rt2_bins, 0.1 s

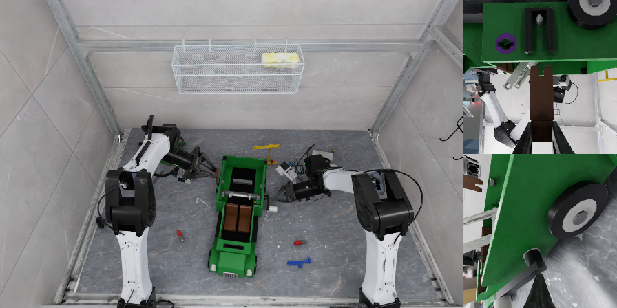R 375 -83 50, -2 88 -48, 38 -44 -82, 0. L 407 125 168, -10 -85 -51, 99 -13 1, 21. Camera -111 65 899, 63 0 -78, 0 -100 0

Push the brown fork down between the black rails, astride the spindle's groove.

0 128 128 128 128 128 128 255 128 128 128 128 128 128 255
